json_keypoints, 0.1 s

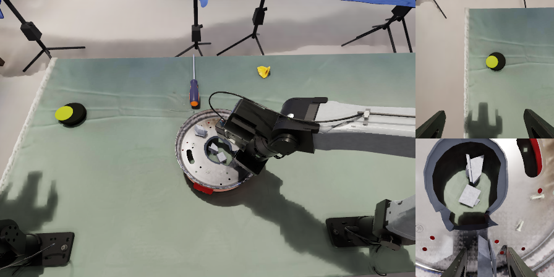R 195 -120 60, 17 11 -98, 78 -62 7, 46. L 282 467 301, 47 -2 -88, -1 -100 2, 92. Camera -9 12 589, 45 -5 -89, -5 -100 3
{"right": {"points": [174.5, -132.9, 177.7, 169.5, -99.5, 57.9, 221.0, -140.6, 62.6]}, "left": {"points": [225.3, 469.2, 406.9, 281.1, 410.9, 301.9, 282.3, 523.1, 300.2]}}

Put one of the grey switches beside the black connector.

{"right": {"points": [173.6, -135.4, 175.8, 167.7, -103.3, 55.8, 218.9, -144.2, 60.3]}, "left": {"points": [225.3, 469.2, 407.1, 281.1, 410.9, 302.0, 282.3, 523.1, 300.3]}}
